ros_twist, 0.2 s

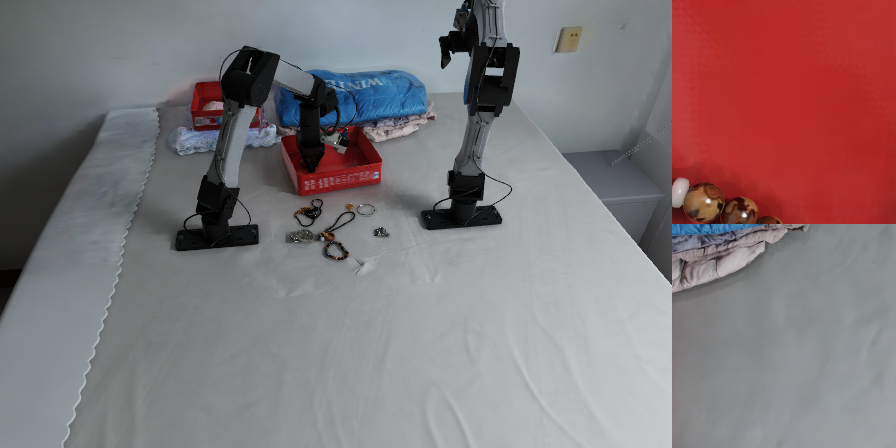R 277 -353 301, 47 2 -88, -1 -100 -2, 92. L 282 55 12, -2 2 -100, -99 -13 2, 28. Camera -1049 153 856, 78 -10 -62, -13 -99 0

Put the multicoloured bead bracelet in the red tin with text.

right_twist: {linear: {x: 0.000, y: 0.000, z: 0.000}, angular: {x: 0.00, y: 0.00, z: 0.00}}
right_gripper: {position: 0.092}
left_twist: {linear: {x: -0.102, y: -0.003, z: 0.147}, angular: {x: -0.03, y: -0.03, z: 0.02}}
left_gripper: {position: 0.029}
